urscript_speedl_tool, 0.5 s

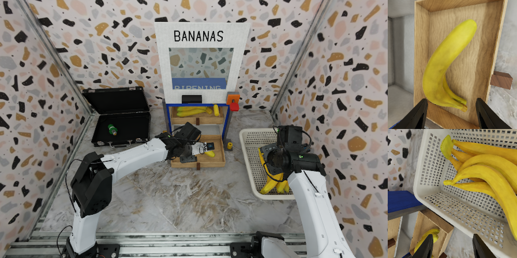R 294 586 351, 13 82 56, 33 50 -80, 50. L 0 686 441, 28 84 47, 13 45 -88, 62. Camera 795, 1 77 64, 100 -1 0

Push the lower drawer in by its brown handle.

speedl(in_tool([-0.004, -0.036, -0.007, 0.53, -0.04, 0.41]), a=5) # right
rq_move(121) # right
speedl(in_tool([0.006, 0.061, -0.009, 0.35, -0.02, -0.56]), a=5) # left
rq_move(143) # left
